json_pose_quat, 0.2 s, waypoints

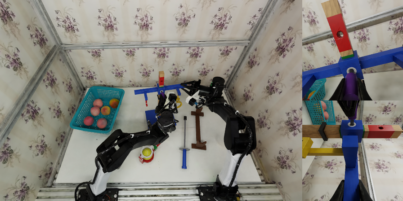R 504 -156 280, 36 93 0, 0 0 100, 20. L 429 -37 278, 99 12 12, 15 -95 -26, 19. Camera -113 27 923, 63 0 -78, -2 -100 -1
{"right": {"position": [0.504, -0.156, 0.280], "rotation": [0.129, 0.130, 0.694, 0.696], "gripper": 0.020}, "left": {"position": [0.429, -0.037, 0.278], "rotation": [0.144, -0.662, 0.048, -0.733], "gripper": 0.019}}

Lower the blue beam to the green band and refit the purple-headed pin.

{"right": {"position": [0.503, -0.156, 0.279], "rotation": [0.129, 0.129, 0.695, 0.696], "gripper": 0.009}, "left": {"position": [0.443, -0.035, 0.278], "rotation": [0.144, -0.666, 0.053, -0.730], "gripper": 0.005}}
